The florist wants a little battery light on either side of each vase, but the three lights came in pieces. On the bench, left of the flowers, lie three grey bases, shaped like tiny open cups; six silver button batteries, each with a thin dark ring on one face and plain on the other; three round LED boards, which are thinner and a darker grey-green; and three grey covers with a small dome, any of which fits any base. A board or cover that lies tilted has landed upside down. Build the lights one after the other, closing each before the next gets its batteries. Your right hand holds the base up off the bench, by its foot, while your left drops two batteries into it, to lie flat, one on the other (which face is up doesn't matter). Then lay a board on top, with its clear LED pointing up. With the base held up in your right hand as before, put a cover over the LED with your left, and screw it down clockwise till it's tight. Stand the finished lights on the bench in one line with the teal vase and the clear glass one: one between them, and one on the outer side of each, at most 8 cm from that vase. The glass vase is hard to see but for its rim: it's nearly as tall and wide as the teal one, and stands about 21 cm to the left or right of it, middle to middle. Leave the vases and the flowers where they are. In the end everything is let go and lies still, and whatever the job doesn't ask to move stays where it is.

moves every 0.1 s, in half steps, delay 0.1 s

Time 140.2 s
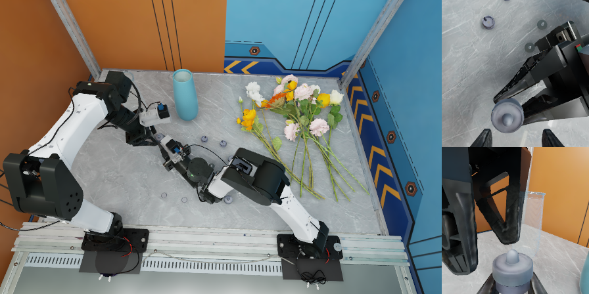C559 R455678362431483571573489568025 L453670358550586511528495404043

R500506500 L513456517525484450500
R500506500 L512456516527484450500
R500504500 L511454517527484450500
L509452519527484450500
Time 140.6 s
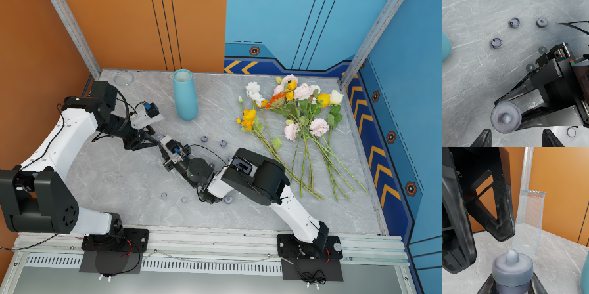C559 R455678362431484571572489568025 L454669357566572521538492408043

L509450522527484450500
L508450520529484452500
L513464520527490464500
L515474522523496478500
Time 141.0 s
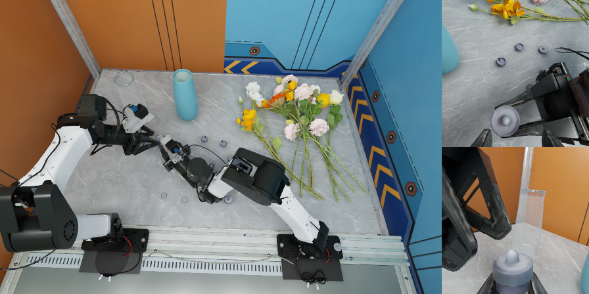C559 R455678362431484571572489568025 L454669357577555532546487412043

L515482525522500488500
L509482522520502495500
L509486519519502496500
L509488516517502498500
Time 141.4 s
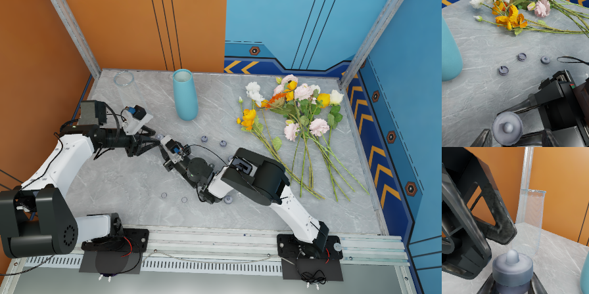C559 R455678362431484571572489568025 L455670359579550535547488412043

L509494513514502498500
L509496513513502499500
L511496515514504501500
L509494513514504501500
